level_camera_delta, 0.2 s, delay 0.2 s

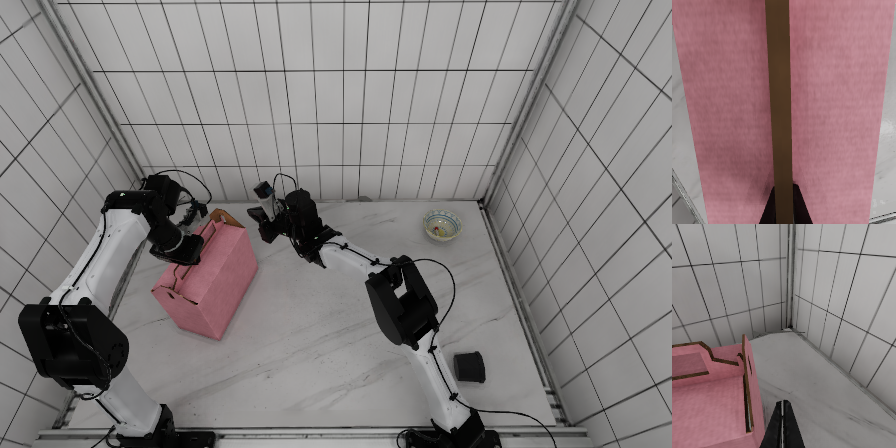R -223 669 620, -86 16 49, 50 1 87, 0. L -346 689 487, 7 97 22, 96 -1 -28, 6. Camera 898, -1 75 66, 100 1 0

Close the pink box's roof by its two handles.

R479502505498506497500 L499499502501500501495
